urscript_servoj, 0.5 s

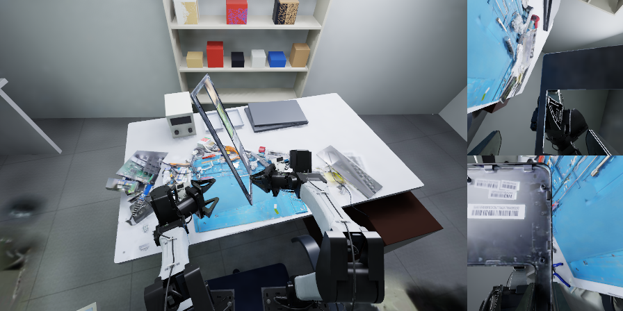R joints -3 86 59 -27 -52 48, 357 -35 171, 39 77 -51, -33 -40 -86, 16. L joints 23 72 29 13 70 -83, 313 107 175, 63 -76 -17, 39 11 92, 79. Camera -42 64 806, 63 -4 -78, -4 -100 2
servoj([-0.0445, 1.5083, 1.0263, -0.4740, -0.9021, 0.8403]) # right
rq_move(211) # right
servoj([0.3966, 1.2632, 0.5116, 0.2235, 1.2227, -1.4489]) # left
rq_move(36) # left

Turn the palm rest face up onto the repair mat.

servoj([-0.0163, 1.5004, 0.8537, -0.1855, -1.0209, 1.1851]) # right
rq_move(255) # right
servoj([0.1466, 1.2259, 0.3359, 0.6500, 1.1546, -1.8738]) # left
rq_move(35) # left
